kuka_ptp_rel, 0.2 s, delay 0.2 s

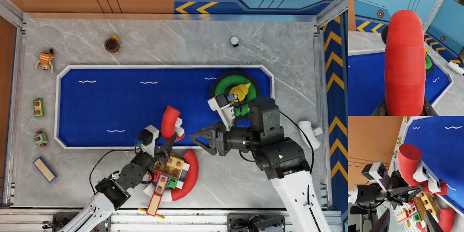R joints 15 91 76 -47 -54 13, 311 -81 226, 7 85 -51, 33 -51 -80, 46. L joints -46 91 33 43 -5 -23, 318 1 144, 74 -63 -25, -53 -77 36, 40. Camera 301 -10 860, 10 -1 -100, 1 -100 1

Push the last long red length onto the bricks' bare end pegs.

R: PTP_REL {A1 6.82, A2 -5.35, A3 -10.42, A4 8.83, A5 8.99, A6 -6.52}
R: GRIP(45.5)
L: PTP_REL {A1 5.34, A2 -1.40, A3 1.02, A4 -3.06, A5 2.32, A6 2.04}
L: GRIP(0.0)
